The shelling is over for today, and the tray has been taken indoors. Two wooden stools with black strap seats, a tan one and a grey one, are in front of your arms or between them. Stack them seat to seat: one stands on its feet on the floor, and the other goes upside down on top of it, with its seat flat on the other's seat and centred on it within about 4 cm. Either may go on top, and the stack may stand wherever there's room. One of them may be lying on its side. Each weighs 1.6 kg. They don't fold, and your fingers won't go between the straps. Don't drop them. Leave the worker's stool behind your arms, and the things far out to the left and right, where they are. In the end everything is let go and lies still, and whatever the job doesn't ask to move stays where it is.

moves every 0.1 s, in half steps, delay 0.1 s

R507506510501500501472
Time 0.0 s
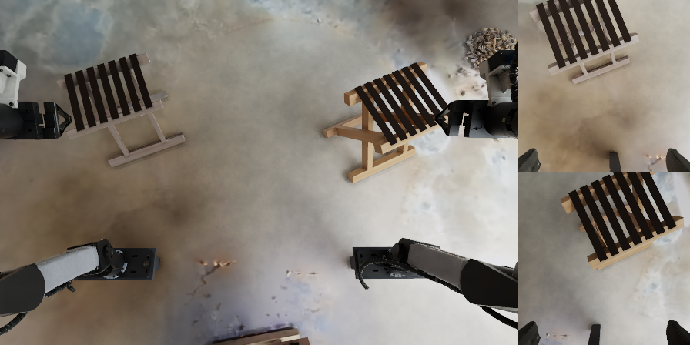C572 R605632321499587549600501500093 L394634319499587549600501501093

R515510519501498501472
R526518536506496503485
R534524548507494504500
R541530561510492505500
R545530568513488505500
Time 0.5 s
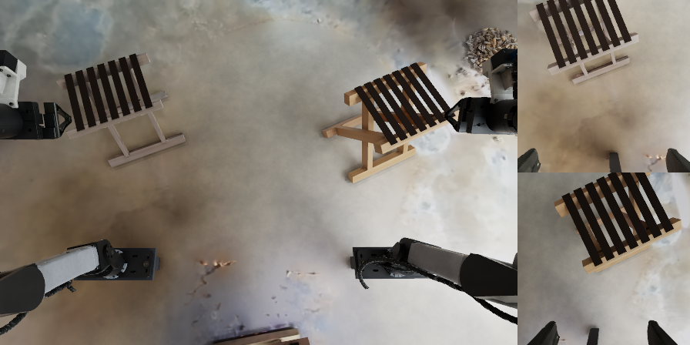C572 R610636325499587549600502499066 L394634319499587549600501501093

R547532571517486506500
R547532571518486505500
R547530571520486506500
R546528572521484505500
R550530571521484505500
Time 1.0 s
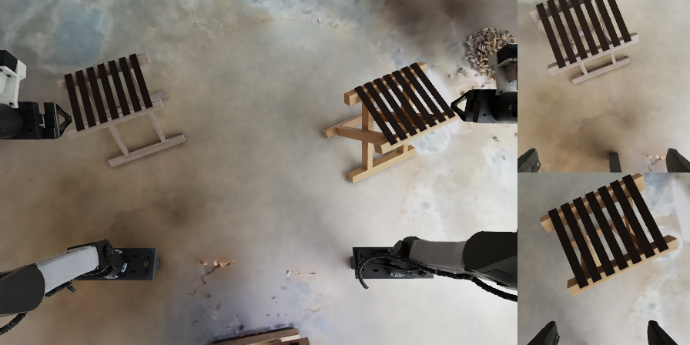C572 R621644336495584554600505502066 L394634319499587549600501501093

R550532568521484505500
R550534565522484506500
R550534562522484506500
R552534561522484506500
R552534561522484506500
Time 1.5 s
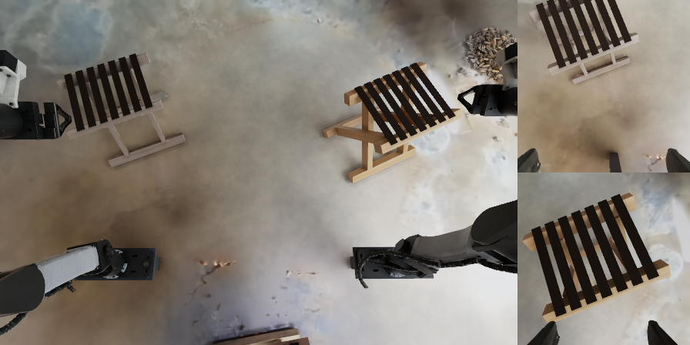C572 R634654348488578561599509507066 L394634319499587549600501501093

R552536558524484505500
R553534557525484506500
R555530555527482505500
R556530554527482505500
R558526553530482505500
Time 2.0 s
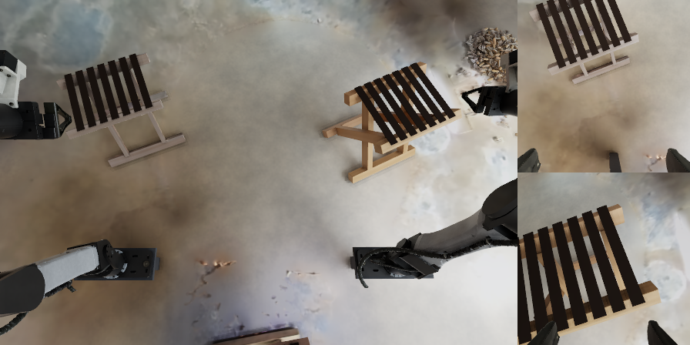C572 R644665356482573566598513513066 L394634319499587549600501501093

R558524553531484504500
R558526550531484504500
R557528548531484504500
R557530546531482504500
R555532541530482505500
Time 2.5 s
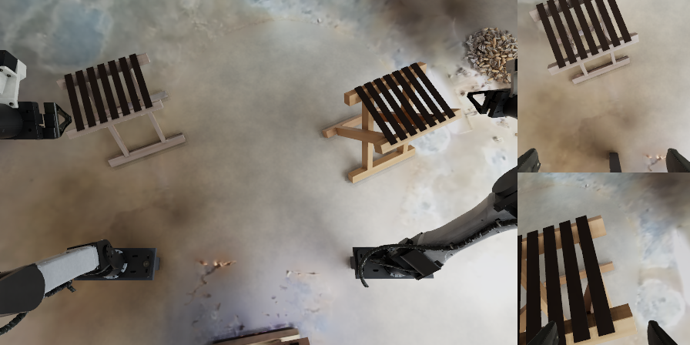C572 R657675363475563573597515520066 L394634319499587549600501501093

R554536540530482505500
R551540537531484507500
R547544533531484507500
R546546531529484508500
R543548528531484507500
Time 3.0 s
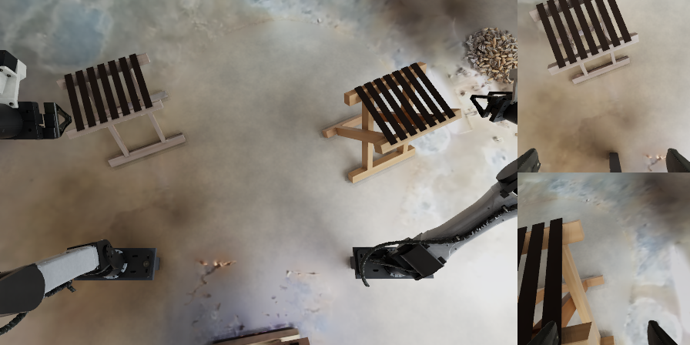C572 R669688370469552579595516527066 L394634319499587549600501501093

R540550525531484507500
R532558519529486508500
R529562516529486508500
R518566508529488508500
R513566502528488507500
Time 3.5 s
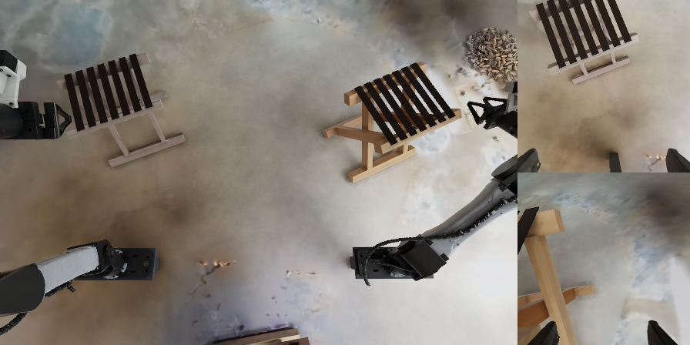C572 R677703374463539584593515534066 L394634319499587549600501501093

R500566492527490505500
R493570484525490504500
R484572474523492504500
R477576467521492505500
R472576461518494505500
